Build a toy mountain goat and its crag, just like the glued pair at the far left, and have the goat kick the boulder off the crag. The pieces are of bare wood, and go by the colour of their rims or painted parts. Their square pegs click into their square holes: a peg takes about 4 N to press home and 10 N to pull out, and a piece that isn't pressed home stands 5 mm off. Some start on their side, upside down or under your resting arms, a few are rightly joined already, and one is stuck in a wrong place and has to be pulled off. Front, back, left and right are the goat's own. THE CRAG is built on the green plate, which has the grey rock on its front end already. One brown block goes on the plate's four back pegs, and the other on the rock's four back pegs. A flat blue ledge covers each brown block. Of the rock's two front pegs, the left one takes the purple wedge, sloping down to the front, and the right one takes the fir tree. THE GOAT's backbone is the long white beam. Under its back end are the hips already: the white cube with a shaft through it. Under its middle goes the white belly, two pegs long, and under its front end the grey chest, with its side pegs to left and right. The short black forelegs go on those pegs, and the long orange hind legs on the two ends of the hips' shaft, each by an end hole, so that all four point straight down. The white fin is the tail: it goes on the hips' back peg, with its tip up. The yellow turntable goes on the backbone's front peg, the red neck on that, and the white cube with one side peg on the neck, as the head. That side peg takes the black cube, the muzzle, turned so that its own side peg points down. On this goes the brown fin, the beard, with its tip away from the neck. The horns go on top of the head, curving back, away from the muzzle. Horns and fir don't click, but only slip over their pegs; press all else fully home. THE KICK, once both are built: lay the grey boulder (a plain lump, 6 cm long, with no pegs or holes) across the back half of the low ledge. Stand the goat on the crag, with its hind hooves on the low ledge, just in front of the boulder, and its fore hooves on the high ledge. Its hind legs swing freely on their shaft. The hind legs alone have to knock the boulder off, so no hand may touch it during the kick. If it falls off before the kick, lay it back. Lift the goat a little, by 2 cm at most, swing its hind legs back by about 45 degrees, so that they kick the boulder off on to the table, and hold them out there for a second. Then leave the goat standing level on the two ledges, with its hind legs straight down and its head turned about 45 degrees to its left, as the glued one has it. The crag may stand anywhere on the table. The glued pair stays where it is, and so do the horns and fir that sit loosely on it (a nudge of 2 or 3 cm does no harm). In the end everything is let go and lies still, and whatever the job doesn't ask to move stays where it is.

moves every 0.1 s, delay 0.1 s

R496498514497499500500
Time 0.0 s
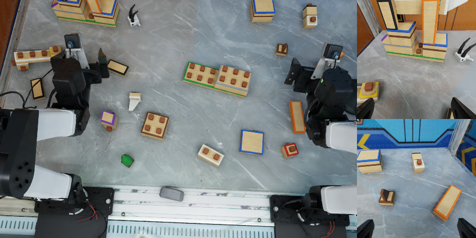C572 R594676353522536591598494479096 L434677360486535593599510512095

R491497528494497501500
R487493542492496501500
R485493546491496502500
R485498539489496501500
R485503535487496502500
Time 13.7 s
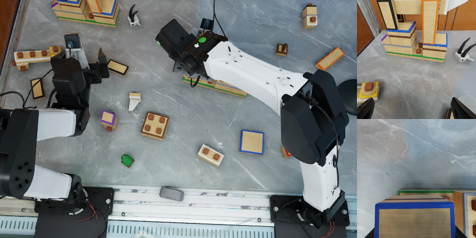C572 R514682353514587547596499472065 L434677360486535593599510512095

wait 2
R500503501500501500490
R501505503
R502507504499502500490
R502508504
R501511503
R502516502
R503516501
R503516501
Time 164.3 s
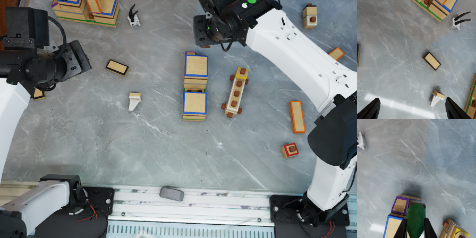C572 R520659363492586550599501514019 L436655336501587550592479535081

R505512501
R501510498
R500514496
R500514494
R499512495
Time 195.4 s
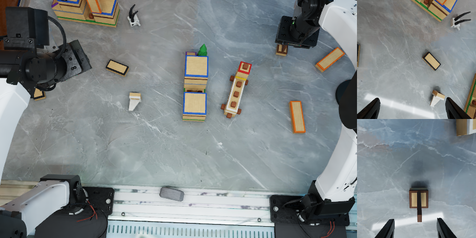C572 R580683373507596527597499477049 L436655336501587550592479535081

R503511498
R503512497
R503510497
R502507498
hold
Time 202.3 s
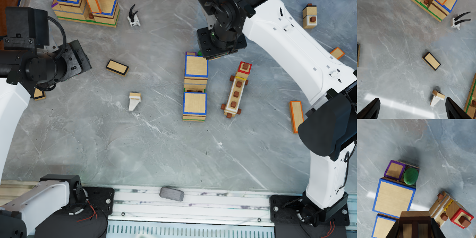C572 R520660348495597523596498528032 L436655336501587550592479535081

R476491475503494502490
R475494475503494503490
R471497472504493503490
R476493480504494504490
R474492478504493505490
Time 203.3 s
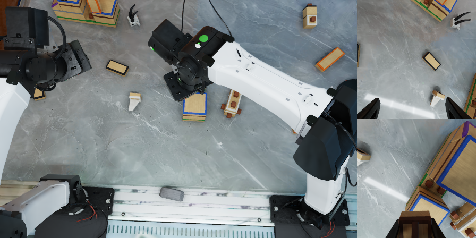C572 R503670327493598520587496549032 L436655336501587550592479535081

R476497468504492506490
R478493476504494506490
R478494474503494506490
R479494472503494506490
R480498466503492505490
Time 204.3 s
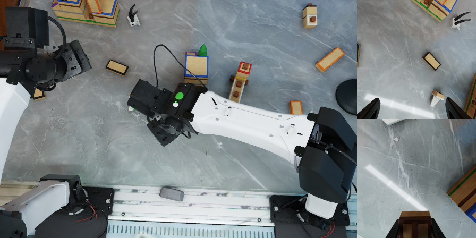C572 R494683304490598518576496564032 L436655336501587550592479535081

R485504486503497507490
R486505495503499507490
R489509498503500506490
R489509498502499506490
R489505499502500505490
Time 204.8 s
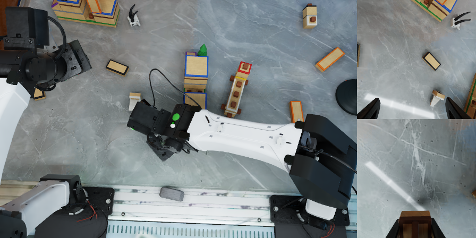C572 R493690299487597519574497567032 L436655336501587550592479535081

R490505500502500504490
R490505499502500504490
R492507499
R493508499
R492507499
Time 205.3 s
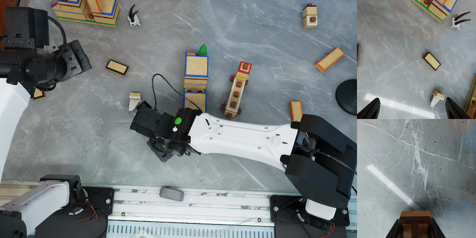C572 R492694299484597520574498567032 L436655336501587550592479535081

R492508499
R494508498
R494505498
R494502498
R493500498
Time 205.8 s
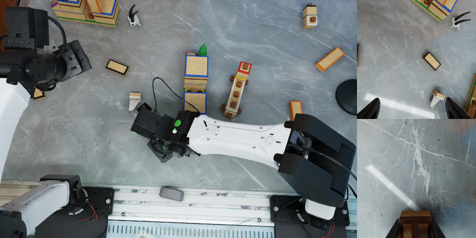C572 R492696299484597520574499567032 L436655336501587550592479535081

R494500498
R495500498
R495500498
R496500498
R496499498
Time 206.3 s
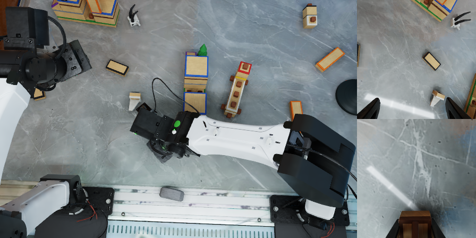C572 R491696299483596521574498567032 L436655336501587550592479535081

R496500498
R497500499
R497500499
R499500500
hold
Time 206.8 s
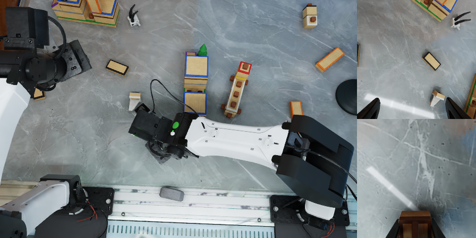C572 R490696299483596521574498567032 L436655336501587550592479535081

hold
hold
R500500499499500500518
R500500499499500500518
R500500499499500500517
hold
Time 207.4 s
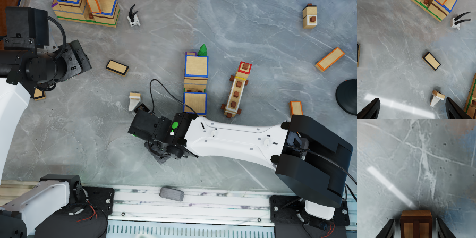C572 R490696299483596521574499567048 L436655336501587550592479535081

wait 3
R503491499
R504482497501500500500 L500499500
R507468494
R508454493
R505452494502500502500
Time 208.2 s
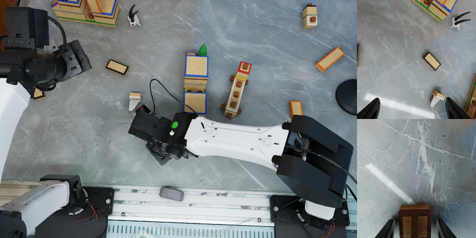C572 R492694297486597519574498567049 L436655336501587550592479535081

R504446496503500504500
R508446495502501502500
R512445494
R510455495
R511458507502502502500 L500499500500500500471
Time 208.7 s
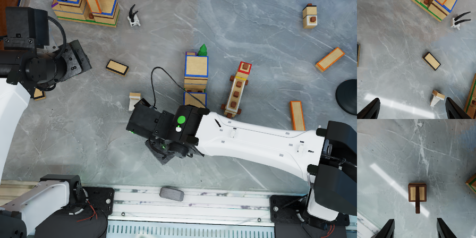C572 R492677295483597520574499567049 L436655336501587550592479535081

R513460518502504502500 L500499500500500500471
R512457526502505502500 L500499500500500500485
R512459537502506503500
R513466541502506503500
R515475542502505502500
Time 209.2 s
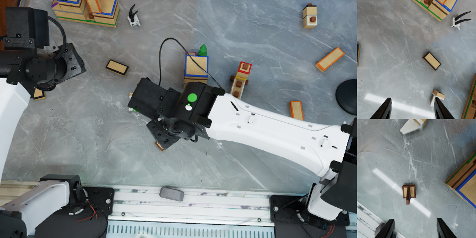C572 R495665305482596522579501561049 L436655336501587549592479535053

R512485529501503501500
R511488529501502500500
R512489531501502500500
R514486540502504501500
R512488531502503501500
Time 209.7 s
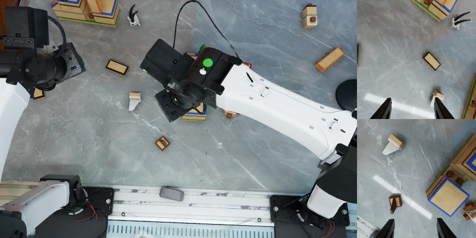C572 R499660319482596524584502555049 L436654336501587550592479535053

R514487530502502501500
R515488530501502501500
R518485538502503501500
R516488531502503501500
R518488529502503501500
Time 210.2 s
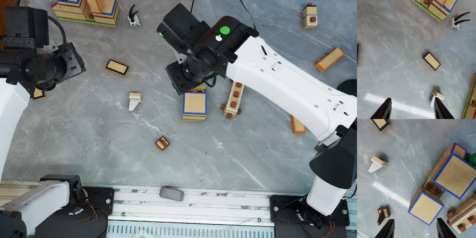C572 R505656333482595526587503549049 L436654336501587550592479535053

R519488528502502501500
R523486535502503501500
R519488529503503501500
R521489527502503500500
R523489526502502500500
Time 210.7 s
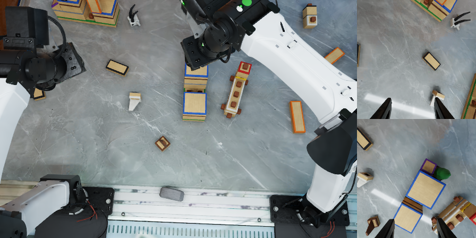C572 R513653343483594529590503543049 L436654336501587550592479535053

R526487532503503501500
R524489526503503501500
R525492525503503500500
R524494525503502500500
R528493531503503501500
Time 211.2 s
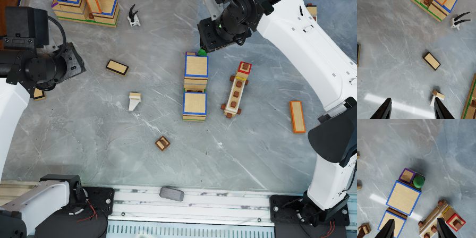C572 R522651353484594531592503538049 L436654336501587550592479535053

R524494526503503501500
R525498526503503501500
R524503524503502501500
R527506530504502501500
R522505527504502501500
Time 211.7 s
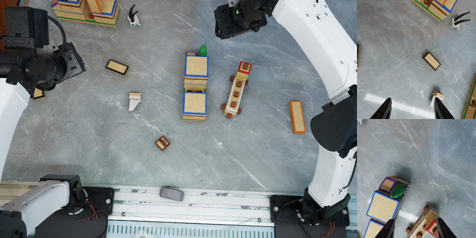C572 R533652363485593533595504532049 L436654336501587550592479535053

R523508527504502501500 L504502500499500499500
R523510526504502501500 L508504500498500498500
R529512529505502501500 L511505499497500496500
R525511524504502500500 L510504499498500497500
R526512523504502500500 L518508497495499494500
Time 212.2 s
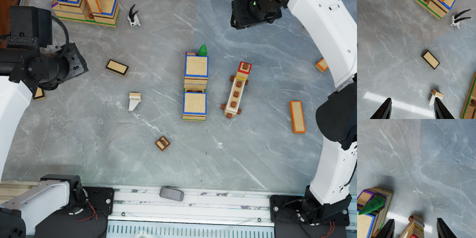C572 R544656372487592536597503526049 L438656336502588548591478535053

R526512524504502500500 L527513495493498492500
R532513526505503501500 L535518493490498490500
R527511522504502500500 L525514494492497491500
R529512521504502500500 L526515491490496491500
R528511521505502500500 L529516488489495491500
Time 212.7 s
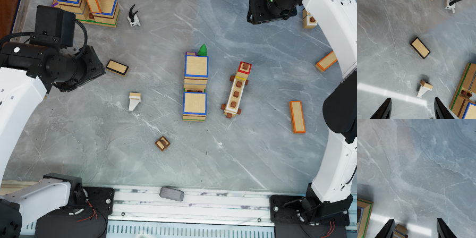C572 R555661379489592539598503521049 L449660335511591540589473537053

R534513522505502500500 L537520485486495490500
R529511518504502500500 L528515487489496493500
R530511518505502500500 L526516485488494493500
R531512517505502500500 L527516482487493494500
R536514518505502500500 L533519478484493493500
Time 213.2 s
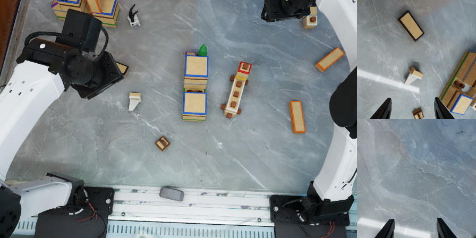C572 R567666384491591541599502516049 L461666330518595527585471544053

R530509516505502500500 L525516481487495495500
R532510515505502499500 L522515479486494496500
R532511514505502499500 L524515476485493497500
R538513515505502499500 L529519471482493498500
R532511512504502499500 L522515476486494498500
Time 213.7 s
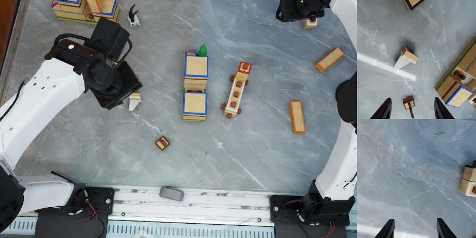C572 R580670388494589544599501511049 L473672323522597512582476552053

R534512511504502499500 L518514474486493499500
R533512510505502499500 L519514471485492500500
R539514510505502499500 L522518466482492502500
R533511509504502499500 L516516470484493502500
R531511509504502499500 L511514471485493503500
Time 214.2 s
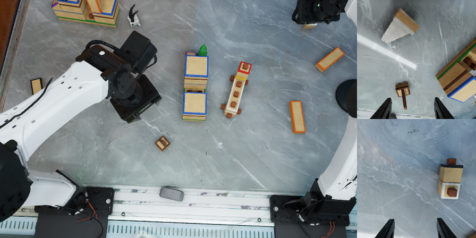C572 R595675390498589546600500504049 L483677314522597498579483558053

R525510508505501499500 L508512473486493504500
R524510507505500499500 L508513472486493505500
R524510506504501499500 L507513472487495505500
R520507506504500499500 L504509477489495504500
R513508507503500499500 L501509481491495504500
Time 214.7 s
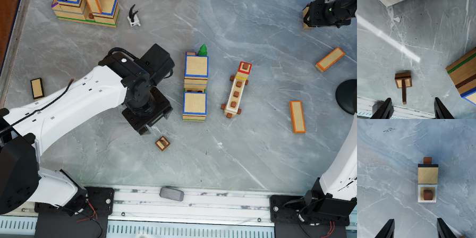C572 R603679391500588548600499501049 L488680307520597489576492564053

R508509507503499500500 L499510483492496504500
R506510507 L498511484493497504500
R506509507 L498512485493498504500
R507507507 L497513485493498504500
R507506508503500499500 L497515484493498504500
